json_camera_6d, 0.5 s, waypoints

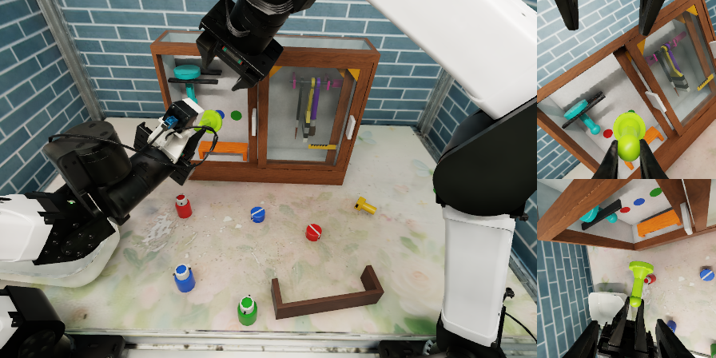R -72 -165 430, -48 22 85, 78 56 29, 50. L -129 -89 486, 45 -63 63, 76 64 11, 21. Camera 522, 3 -74 -68
{"right": {"position": [-0.072, -0.165, 0.430], "rotation": [0.407, -0.799, 0.442, 0.777, 0.558, 0.293], "gripper": 0.050}, "left": {"position": [-0.129, -0.089, 0.486], "rotation": [0.471, -0.429, -0.771, 0.759, 0.643, 0.105], "gripper": 0.021}}

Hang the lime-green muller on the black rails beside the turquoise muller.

{"right": {"position": [-0.060, -0.163, 0.423], "rotation": [0.413, -0.755, 0.510, 0.773, 0.586, 0.242], "gripper": 0.051}, "left": {"position": [-0.103, -0.119, 0.453], "rotation": [0.421, -0.240, -0.875, 0.770, 0.605, 0.204], "gripper": 0.000}}
